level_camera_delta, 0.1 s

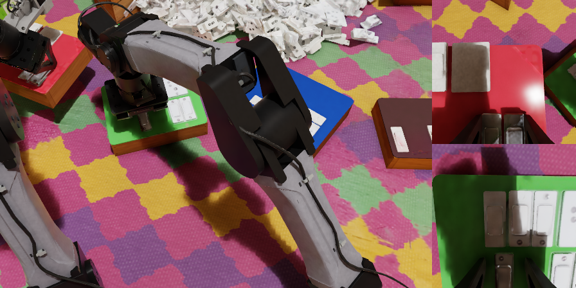R -146 653 498, -7 96 27, 95 -2 30, 45. L -332 578 558, 20 88 43, 92 -1 -39, 46. Camera 710, 0 84 54, 100 0 0

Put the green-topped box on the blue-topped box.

R498506499499501500501 L500498500501500500455
